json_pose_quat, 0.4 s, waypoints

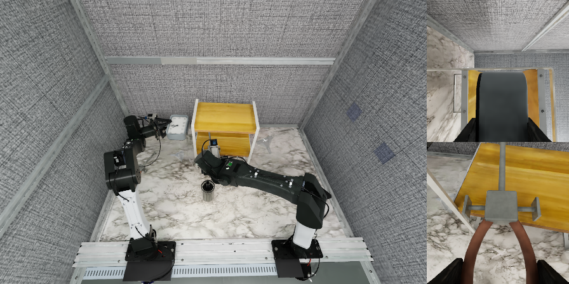R 326 44 209, 78 9 -62, 12 -99 0, 71. L 533 265 235, 45 -89 -2, 0 -2 100, 46. Camera -135 58 882, 65 -2 -76, -1 -100 1
{"right": {"position": [0.326, 0.044, 0.209], "rotation": [0.024, -0.897, -0.055, -0.437], "gripper": 0.071}, "left": {"position": [0.533, 0.265, 0.235], "rotation": [0.682, 0.694, 0.160, 0.166], "gripper": 0.046}}

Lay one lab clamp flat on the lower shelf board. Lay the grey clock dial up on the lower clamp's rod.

{"right": {"position": [0.348, 0.041, 0.197], "rotation": [0.027, -0.909, -0.067, -0.411], "gripper": 0.030}, "left": {"position": [0.533, 0.266, 0.235], "rotation": [0.681, 0.694, 0.163, 0.166], "gripper": 0.000}}
